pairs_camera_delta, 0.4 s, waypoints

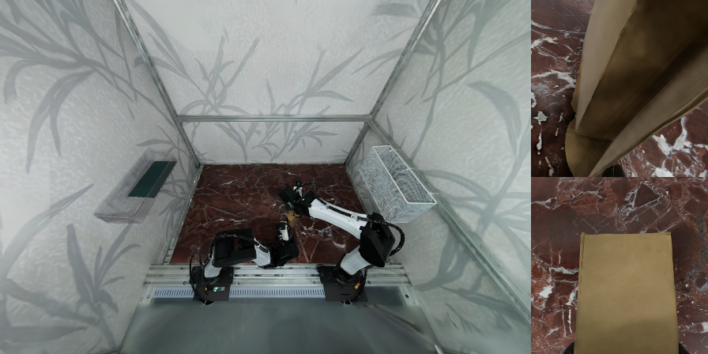R 158 141 843, 12 6 99, 98 13 -13, 51. L 134 292 837, 40 -42 81, 87 -10 -48, 0. Camera 878, -1 -64 -77

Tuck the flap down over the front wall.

R: grip=-3 | L: position x=-15 y=-27 z=+2 rotation rx=+0.5 ry=+9.9 rz=+7.9
